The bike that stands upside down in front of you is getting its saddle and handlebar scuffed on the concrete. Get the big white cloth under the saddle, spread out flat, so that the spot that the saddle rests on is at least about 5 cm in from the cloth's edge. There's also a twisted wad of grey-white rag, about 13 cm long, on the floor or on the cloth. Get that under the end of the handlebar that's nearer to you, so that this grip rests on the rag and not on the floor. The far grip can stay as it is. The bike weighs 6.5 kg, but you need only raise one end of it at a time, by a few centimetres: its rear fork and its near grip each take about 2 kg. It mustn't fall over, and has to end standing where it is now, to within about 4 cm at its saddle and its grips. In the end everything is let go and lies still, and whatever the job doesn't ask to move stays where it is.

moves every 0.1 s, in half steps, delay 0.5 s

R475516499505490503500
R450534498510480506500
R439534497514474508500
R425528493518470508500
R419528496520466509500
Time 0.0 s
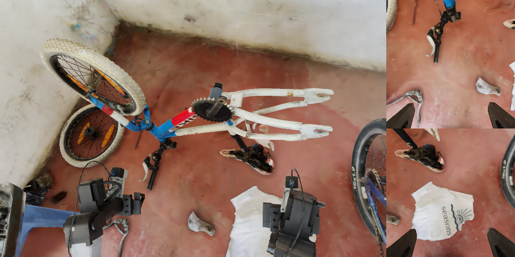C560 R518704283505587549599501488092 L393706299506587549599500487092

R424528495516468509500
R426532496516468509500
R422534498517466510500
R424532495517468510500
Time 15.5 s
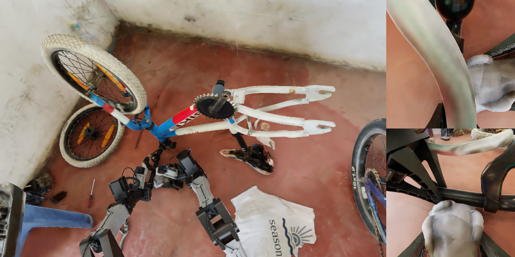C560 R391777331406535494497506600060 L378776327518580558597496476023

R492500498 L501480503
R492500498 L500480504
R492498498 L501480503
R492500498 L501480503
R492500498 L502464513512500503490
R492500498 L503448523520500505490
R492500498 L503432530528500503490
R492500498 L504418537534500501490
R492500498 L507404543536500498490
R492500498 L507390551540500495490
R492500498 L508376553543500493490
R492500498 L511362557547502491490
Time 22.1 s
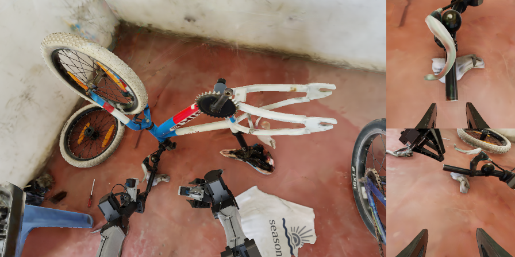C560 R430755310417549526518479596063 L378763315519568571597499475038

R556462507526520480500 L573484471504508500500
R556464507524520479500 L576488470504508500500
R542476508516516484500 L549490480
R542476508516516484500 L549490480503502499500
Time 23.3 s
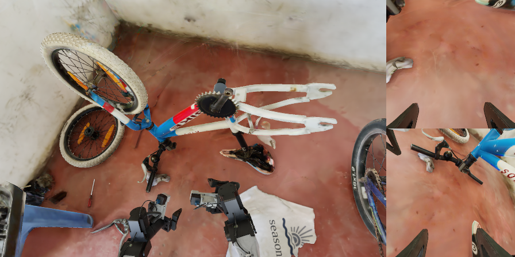C560 R453735309440551562532444577063 L413759298536565567589499454082

R549478503515518483500 L553486485505498499500
R558468504518520481500 L569484478506502497500
R544474505515516486500 L545486487506498497500
R544474505516516484500 L543486490506496497500
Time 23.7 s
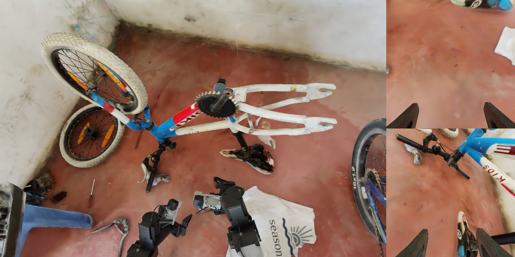C560 R460729309448548571533435568063 L424759293542565564584499446082

R546476504515516483500 L555488486506498497500
R556466503518520481500 L570488479506502497500
R544474505515516486500 L547484491506498497500
R545474503514516485500 L550478494507496495500
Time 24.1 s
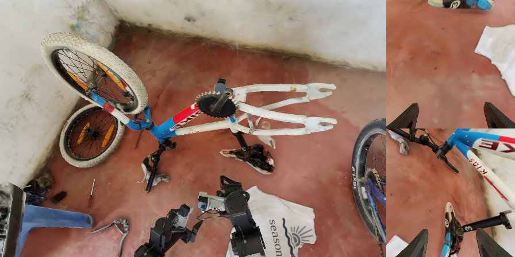C560 R467724309457545579533427560063 L435759288547564561580499440082

R549476503515518483500 L564468494510498492500
R556464503520520482500 L581466485510502492500
R542472504515516486500 L562458497511498490500
R544472505516516484500 L564456498512498488500
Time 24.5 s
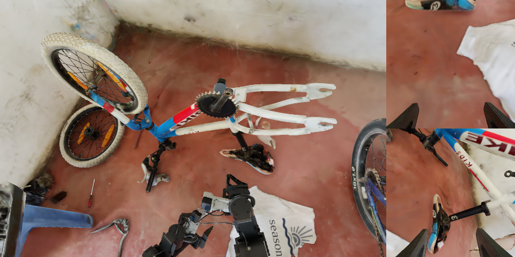C560 R474719308466540585532420550063 L445760283550564558576499435082

R548470505516518484500 L573456494512500488500
R558462504520520482500 L589458487509504489500
R544468505515516486500 L568460496509500489500
R543472502514516485500 L569460494510500487500
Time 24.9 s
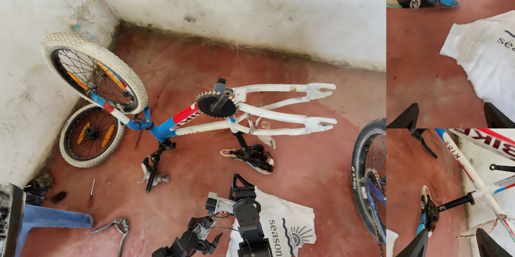C560 R480715308474535590530414542063 L453762278553565555572500431082

R546468504516518484500 L577460487510502487500
R556460503520520482500 L593460480509506489500
R545470503515516486500 L571460490509502489500
R542472511513516486500 L573458490508502486500
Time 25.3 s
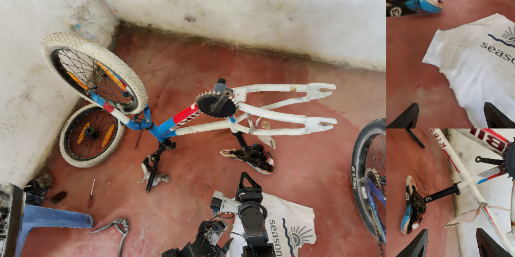C560 R487708307484527595526408530063 L465761274557564552567500426082

R544468519514518485500 L580460486508504486500
R553460524516520484500 L595460477507506488500
R542470523512516488500 L574462485507502488500
R542462531512514488500 L575460483507502488500
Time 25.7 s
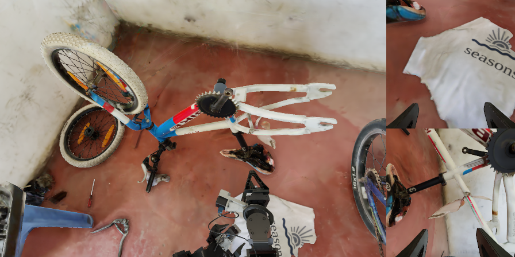C560 R494703307493519598521404520063 L475761269560563549562501422082

R545448542514514488500 L580462482507504488500
R551432551518516485500 L597462473507508488500
R537436540516512489500 L576464482507504488500
R538432541518512490500 L546464492507500488500
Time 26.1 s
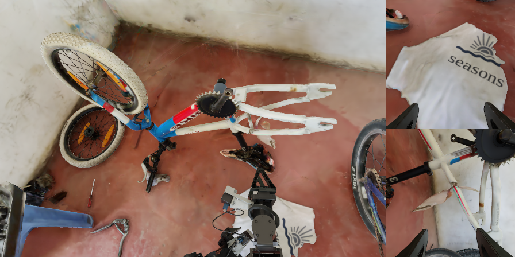C560 R501698309502511599515402511063 L486760265564562545557501418082

R543428549519514488500 L527464502506496490500
R549424554521516487500 L523464504506496490500
R538440541515514490500 L521466503506496490500
R534448534512512491500 L521466503506496490500
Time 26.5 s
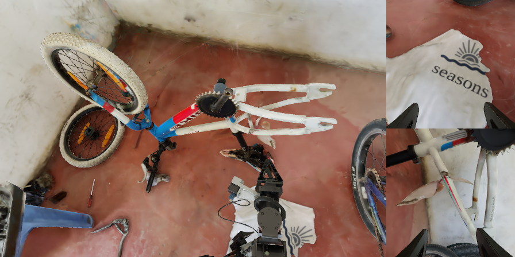C560 R508694314508506599510401505063 L497760261567561542552501415082

R532446533514512492500 L521466503506496490500
R532446533514512492500 L517472503505496491500
R527452530513510494500 L510484503503496495500
R525456524513510494500 L503494502
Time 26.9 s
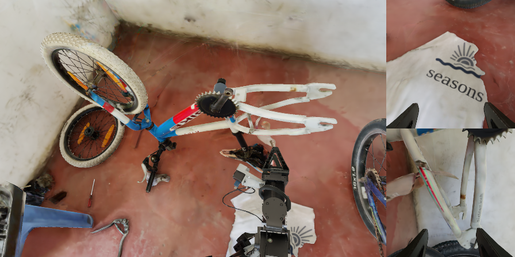C560 R514687321514497599505400497063 L499759260568560541551501414082

R522458522512508495500
R520462521509508496500
R518462520509508496500
R518460520511508497500
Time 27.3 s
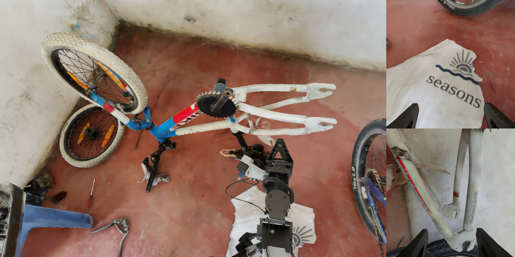C560 R517683325517493598501400493063 L501756261570557543552501415082

R519462518511508497500
R517468515509506496500
R514472513508506498500
R510472511508506498500
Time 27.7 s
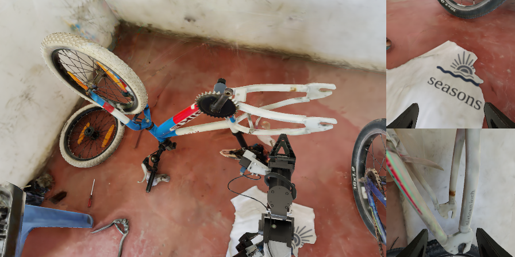C560 R519681328519491598499400491063 L501755261570556545553502415082

R507472511507504500500
R507472511507504500500
R507472511507504500500
R506482506504504500500
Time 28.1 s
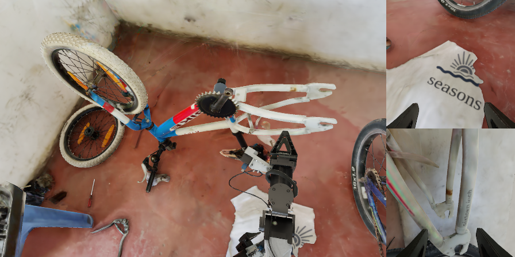C560 R521679329521488597497401489063 L502755261570556545553501415082

R504490505
R502494501
hold
hold
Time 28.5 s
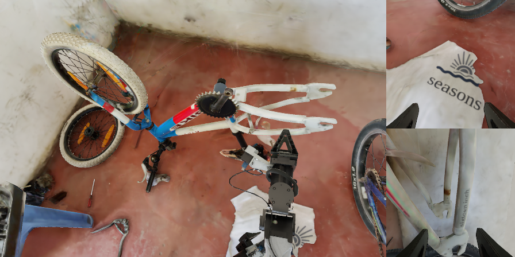C560 R522677330521487597496401487063 L502755261570556545553501415082

hold
hold
L497530494
L495558488500504500500
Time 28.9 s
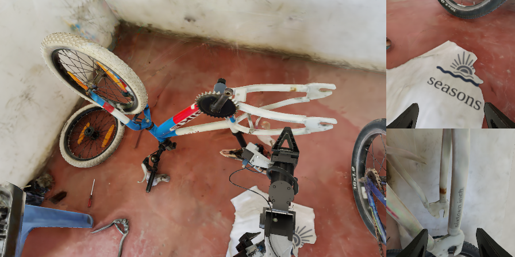C560 R523676330523485596496401486063 L502755261570556545553501415082

L483580485499504506500
L469604486496502514500
L471596486497502512500
L473584487498502511500
L472576488498502511500
L472566493498500511500
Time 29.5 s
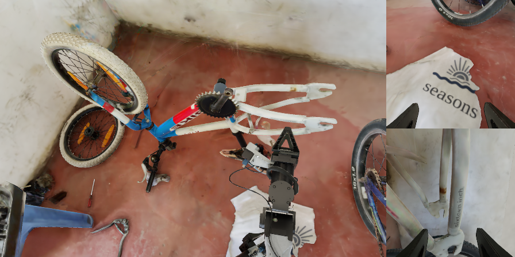C560 R523676330523485596496401486063 L504756260573551544552499415082

L474558494498500511500
L473550495497500510500
L474544496498500508500
L474542496498500508500
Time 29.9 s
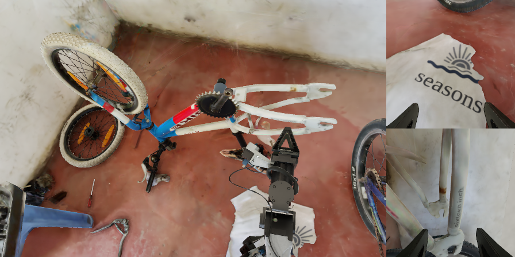C560 R523676330523485596496401486063 L504768259573553543551499414082

L474544496498500511500
L474546496498500511500
L474542496498500508500
L474536496498500508500
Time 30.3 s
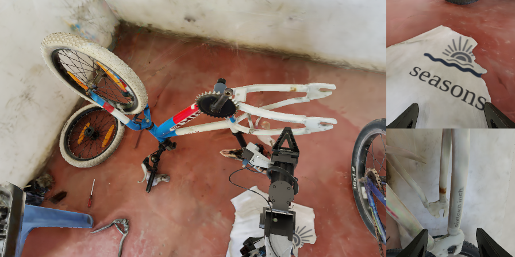C560 R523676330523485596496401486063 L503773258573553543551500414082

L474532496499500509500
L476526498498500508500
L474524496498500508500
L474524496498500508500
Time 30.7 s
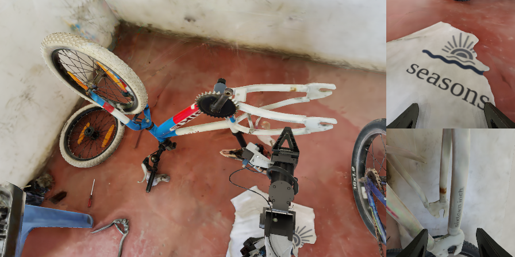C560 R523676330523485596496401486063 L503776258573553543551500414082

L474524496498500508500
L480518498499500506500
L487512499
L489512498
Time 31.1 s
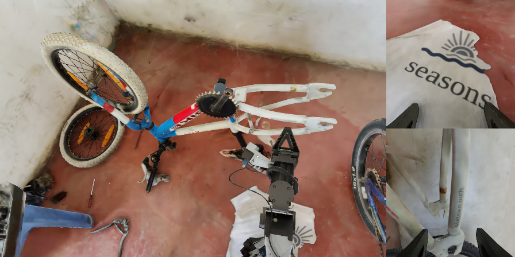C560 R523676330523485596496401486063 L503777258573553543551499414082

L489510498
L489510498
L491510499
L491510499
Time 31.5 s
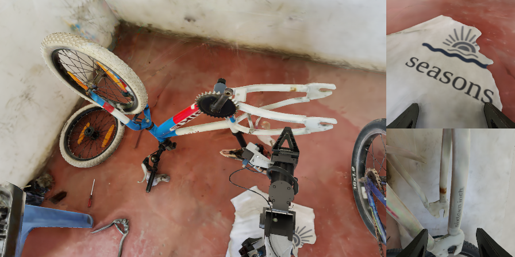C560 R523676330523485596496401486063 L502779258572554543551500414082

L491510499
L491508499
L493506500
L496506500
L497506501
L497506501
L497506501
L497506501
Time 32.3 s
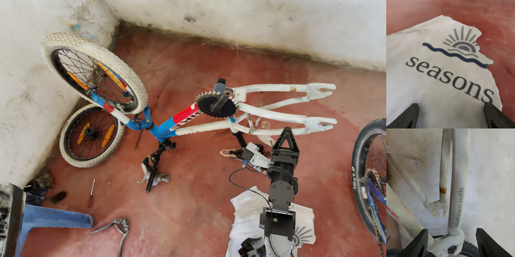C560 R523676330523485596496401486063 L501779258572554543551500414082

L497506501
L498506499
L498506499
L498504499
L497504501
L497504501
L498504499
R503498511 L500506512
R506496522 L500506523
R507498532 L501506533
R508508537 L502508543
R509512540 L504508553
R508508537 L505506559
R509508536 L505508563
R509508536 L505508566502494501500
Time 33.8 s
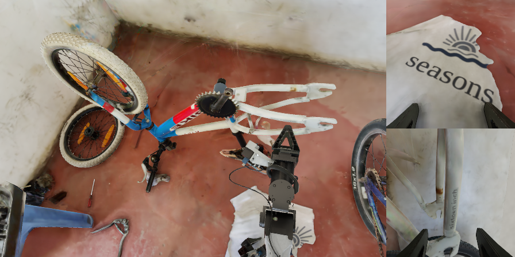C560 R523673331523484596496401484063 L501779258572554542551500414082

R509510536 L505508566502494501500
R511510537 L505508566502492501500
R510510534 L505508563502492501500
R510512531 L502508559502492501500
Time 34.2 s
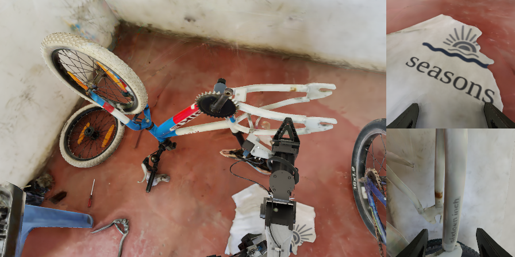C560 R524673337523484596496401485063 L501779262573555540548499412082

R510512527 L503508555502492501500
R507514520 L500508547502492501500
R505516515 L500508547502492501500
R505516512 L501508549502492501500
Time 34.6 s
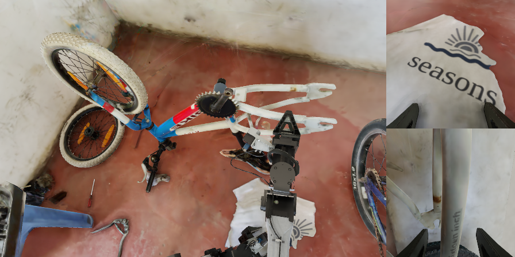C560 R525672341523484596496401485063 L502779268574555539547499412082

R503514511 L502508552503490499500
R503516511 L502508552503490499500
R502514508 L500508547502490501500
R503512506 L498508543502490501500
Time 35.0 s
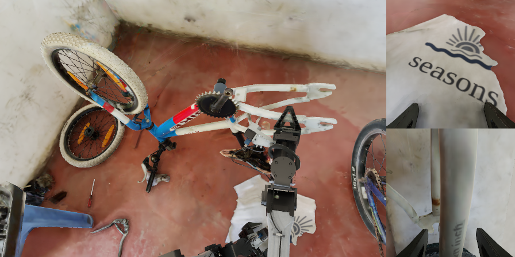C560 R526671344523484596496401485063 L503779271574556539547499412082

R501512505 L498508538502490501500
R501512505 L499508537502490501500
R502512504 L499508537502490501500
R501510505498500499460 L499508537502490501500
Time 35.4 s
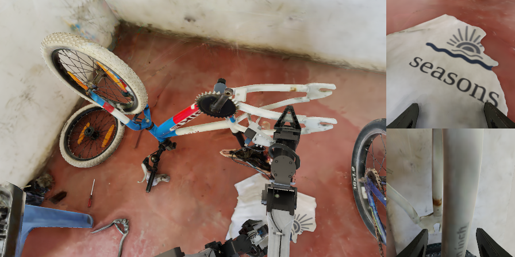C560 R526672345523484596496401485063 L503779273574555538547499412082

R502510504498500499460 L499508537502490501500
R500502500500500500460 L499508537502490501500
R498506499497500501476 L499508537503490499500
R498508499496500495480 L499508537503490499500
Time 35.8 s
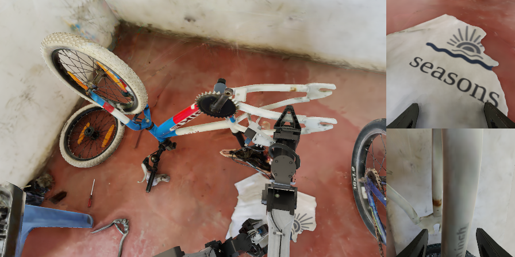C560 R526672345523484596496401485063 L503779274574555538546499411082

R499508497494502490481 L498508536502490501500
R499508497494502490481 L498508536502490501500
R498508499494502490490 L499508537502490501500
R498508499494502490490 L498508536502490501500
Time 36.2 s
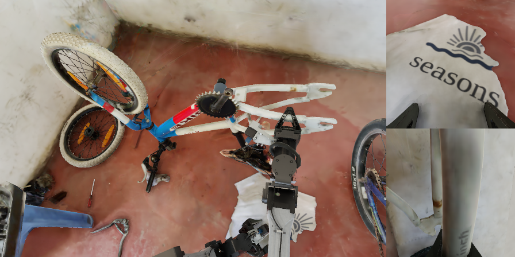C560 R526672346523484596500401483020 L503779274574556538546499411082

R499506497494502490490 L499508537503490499500
R499506497496502491490 L499508537502490501500
R499504497497502489490 L498508536502490501500
R499504497496502491490 L498508536502490501500
R498506499496502491490 L499508537503490499500
R499504497496502491490 L499508537503490499500
R499504497496502491490 L498508536502490501500
R499504497496502491490 L498508536502490501500
R499504497496502491490 L498508536502490501500
R499502497498502492490 L498508536502490501500
R499504497498502492490 L498508536503490499500
R501504498496502491490 L499508537503490499500
R501506498496502491490 L498508536502490501500
R499504497498502492490 L498508536502490501500
R499504497496502491490 L498508536502490501500
R499506497496502491490 L498508536502490501500
R499504497498502492490 L498508536503490499500
R498488492502502489490 L498508536502490501500
R497474485504502489490 L498508536502490501500
R494438466515502486490 L498508536502490501500
R491400448525502485490 L498506536502490501500
R476376454526502480490 L499506548503490499500
R460352458526504476490 L501506558503490499500
R455338462525504473490 L501506577503488499500
R443324467526502471490 L501508589503488499500
R435314469532500473490 L502506608503488499500
R427302474540498472490 L503506618503488499500
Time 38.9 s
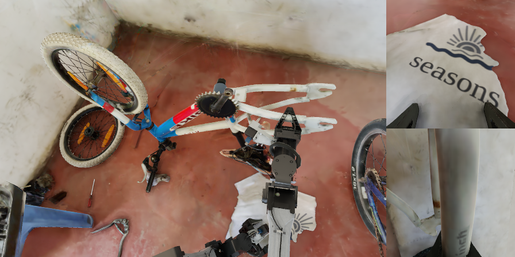C560 R526672345523484596501401483019 L503779274574556538546500411082

R423298473541496473490 L502508627503488499500
R426302473541496473490 L503508629505490499500
R428310472540494475490 L504508632505492499500
R429314470539494477490 L501508633505492499500
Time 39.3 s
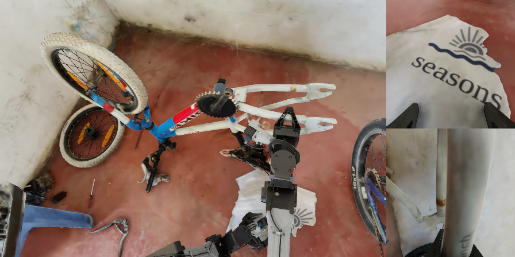C560 R526672346525492596496400492022 L504779281574555539547499412082

R430318468539492477490 L500508627505492499500
R433320468541492478490 L497508619505492499500
R459350455541492485490 L497508607504492500500
R484376444545492491490 L498508598505492499500
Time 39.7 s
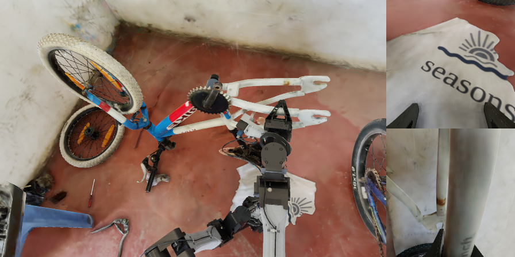C560 R522666348526492596491401494022 L505779295573555541549499413082

R507406432546490497490 L494508573505492499500
R524428424543488502490 L492510553504492500500
R527438423541486505490 L490506529504492500500
R524434424541486505490 L490504517504490500500
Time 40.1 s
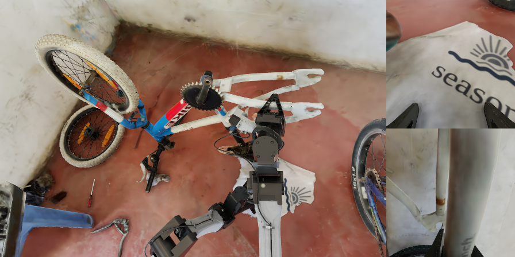C560 R517661351526492596487401495023 L507779313573554542550499413082

R511442446531488502490 L488506516503490499500
R498454468522488501490 L487508518502490501500
R493482484510488503490 L488508516502490501500
R496510500499488506490 L490506517502490501500
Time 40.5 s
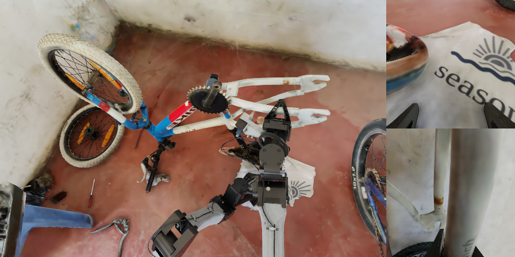C560 R523667348528488595490401490023 L507779319574553542550499413082

R496506500499490506490 L489506519502490501500
R495504497501490505490 L489506519502490501500
R495502497501490505490 L490506517502490501500
R497504498501490505490 L488508516502490501500
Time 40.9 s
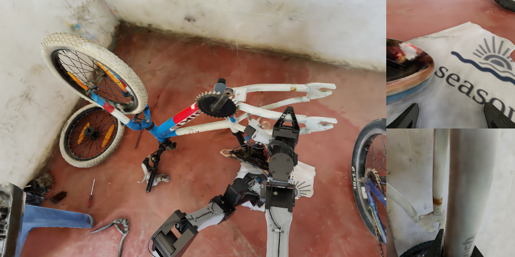C560 R527672346527484595494401486023 L507779319574553542550499413082

R497504498501490505490 L488508516502492501500
R497504498499490506490 L490508513501492503500
R496506500499490506490 L491506511
R495500497501490505490 L494506510
R495502497501490505490 L494506510
R495500497501490505490 L494504510
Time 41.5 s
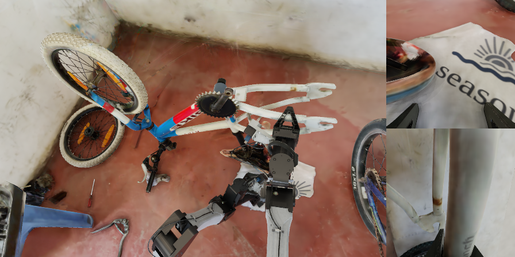C560 R527672346527484595494401485022 L507779319574552543551499414082

R495502497501490505490 L495506509
R495502497501490505490 L495506509
R495502497501490505490 L495506509
R495502497501490505490 L495506509
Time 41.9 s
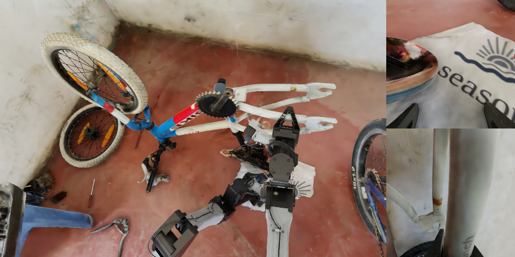C560 R527672346527484595494401485022 L507779320573552544552499415082

R497502498501490505490 L495506509
R497504498501490505490 L495506509
R497504498501490505490 L495506509
R497504498499490506490 L495506509
R496502500499490506535 L496490500
R497498501501490505535 L494472490
R497496501505490512526 L487448474
R501490503512492528500 L483426458
R504488500514492536500 L497424461503504495500
R502492480514494539500 L505406456506510490500
R498496460515494541500 L506388446510514487500
R495496449515494541500 L506372439511514485500
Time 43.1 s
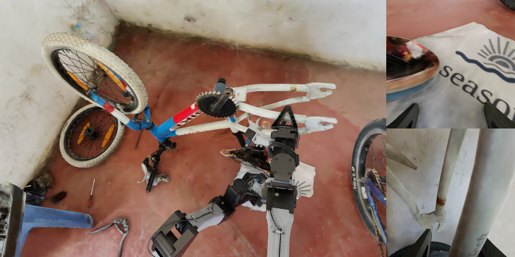C560 R526674346524487596482402491055 L505779320571554546554500416082

R493492440518496541500 L513354438515516479500
R496482456518496541500 L533356459517518475500
R493480449518496541500 L530352457518518473500
R490474446521496540500 L524360451516518477500
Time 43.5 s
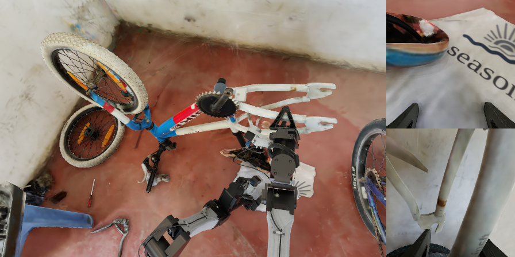C560 R525675344522488597478403493056 L496779315563561547560500420082

R491472448521496540500 L526368452516518477500
R492468451522496541500 L531364458517518475500
R491468453522496541500 L528374461514518476500
R491468453522496541500 L526378460514518476500
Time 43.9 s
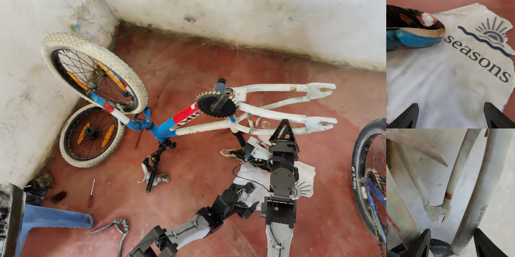C560 R524678338522490597478403494057 L491774308561564547560500420082

R493464457522496541500 L531380463515518474500
R493464464522496541500 L533384464516518477500
R495468469521496540500 L534392466516518477500
R495470474521496540500 L534394469516518477500
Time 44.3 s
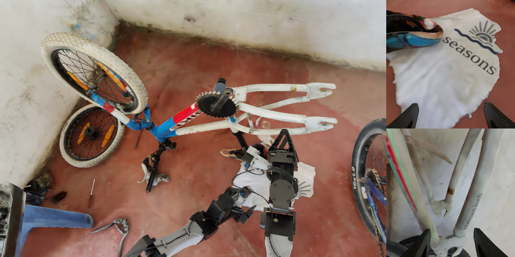C560 R522680330522490597479402495057 L487767303561564547560501420082

R495470474521496540500 L535396472514518476500
R495470474521496540500 L536394470514518476500
R494468475521494540500 L534394469514518476500
R495468481521494540500 L537398473513518478500
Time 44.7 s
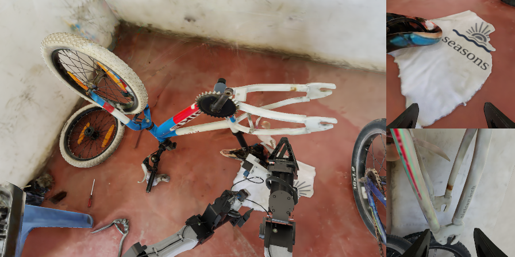C560 R521680324522489597478403494057 L485763300561563547560501420082

R495468488521494540500 L539404477513518478500
R496470491518494541500 L542406480514518476500
R496470491518494541500 L543406481514520476500
R496466491521494540500 L543406479514520476500
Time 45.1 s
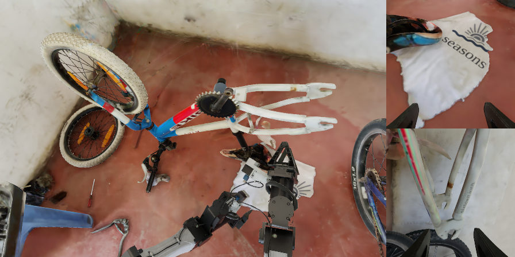C560 R521681321523489597478403494057 L483761298561563548561501420082

R496462491523494539500 L543406479514520476500
R495464493522494538500 L540414484513518478500
R496474495515494537500 L531434490510514483500
R497480498513494533500 L521458496508510491500
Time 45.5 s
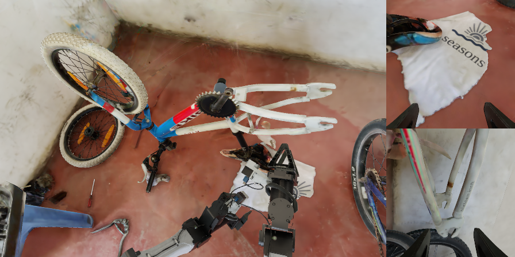C560 R521681320523490597478402495057 L483760297561563547561501421082

R497482498512494530500 L514474499506506494500
R498482499511496525500 L509482501
R498484499508496521500 L503490502
R499484497509498517500 L501494503
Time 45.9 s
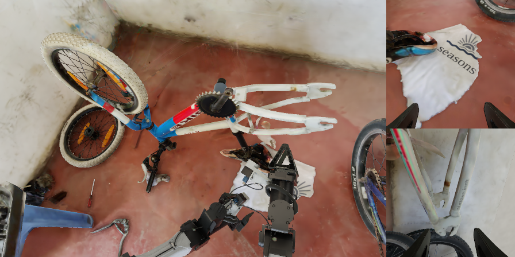C560 R521679320523487596482402491057 L486753295567557547557500418082

R499490497506498513500
R500496500502498508500
hold
hold
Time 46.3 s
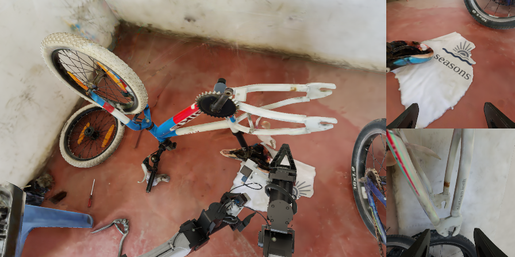C560 R520679320523487596489401489057 L488749295571554546554500416082

R500504500
R500506500
R500506500
R500504500
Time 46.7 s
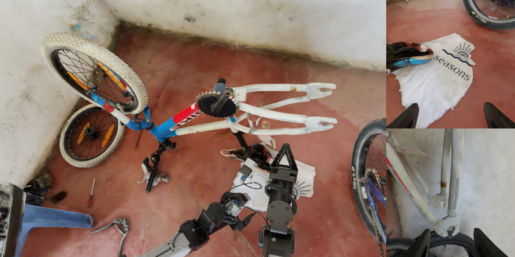C560 R520677319523485596495401486057 L488749295571554546554500416082

R500504500
hold
hold
hold
hold
